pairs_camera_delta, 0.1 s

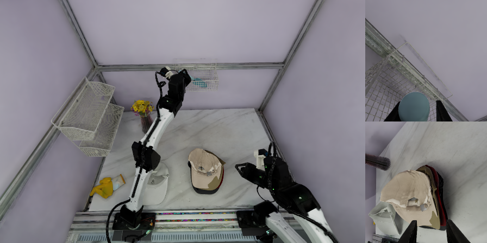R 270 218 696, -41 -7 91, 78 49 39, 35. L 0 -260 809, 13 -80 59, 55 -44 -71, 38. Camera 883, -1 -64 -77

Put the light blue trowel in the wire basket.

R: position x=-2 y=+11 z=+17 rotation rx=-1.0 ry=-4.7 rz=-5.0 grip=-1 | L: position x=-7 y=+1 z=+1 rotation rx=-0.5 ry=-0.1 rz=+0.0 grip=+1
